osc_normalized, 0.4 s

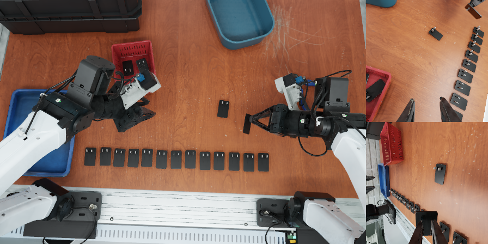R 226 -185 108, 23 73 -65, 4 -67 -74, 14. L 237 87 127, 23 -66 -72, -88 -46 14, 30. Camera 8 4 855, 26 -1 -96, 4 -100 2

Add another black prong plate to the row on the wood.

[-0.138, -0.190, -0.022, -0.447, 0.035, 0.008, 0.87, -0.059, 0.168, 0.009, 0.177, -0.004, 0.350, 0.35]
